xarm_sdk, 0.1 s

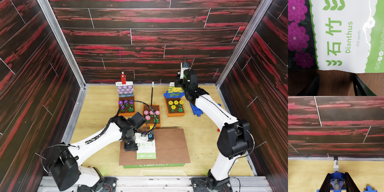R 544 -166 296, 94 6 -34, 6 -100 -1, 26. L 175 110 130, 2 -14 -99, -100 -4 -2, 57. Camera -116 53 914, 63 0 -78, 0 -100 0
right.set_servo_cartesian([543.5, -166.4, 296.2, -178.2, -70.4, 1.6])
right.set_gripper_position(229)
left.set_servo_cartesian([175.2, 110.1, 130.2, -179.0, -8.3, -88.0])
left.set_gripper_position(513)

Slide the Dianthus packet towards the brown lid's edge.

right.set_servo_cartesian([543.2, -166.2, 294.1, -179.5, -70.0, 2.9])
right.set_gripper_position(132)
left.set_servo_cartesian([172.3, 113.5, 128.2, -179.5, -7.1, -87.9])
left.set_gripper_position(520)
